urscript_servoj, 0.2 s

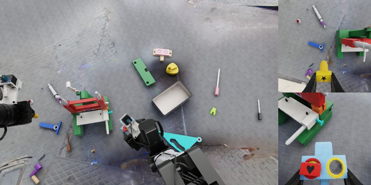R joints 9 101 18 38 -14 -16, 315 -74 84, 63 35 -69, 50 -87 2, 66. L joints 12 112 104 -68 7 19, 422 241 267, 26 -6 -96, -14 -99 2, 25. Camera 165 -64 875, 34 -10 -93, -29 -96 0
servoj([0.1502, 1.7579, 0.3064, 0.6547, -0.2480, -0.2777]) # right
rq_move(77) # right
servoj([0.2176, 1.9496, 1.8178, -1.1909, 0.1183, 0.3400]) # left
rq_move(186) # left

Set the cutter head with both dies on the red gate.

servoj([0.4065, 1.6301, 0.3816, 0.4564, 0.0990, 0.0982]) # right
rq_move(188) # right
rq_move(255) # left
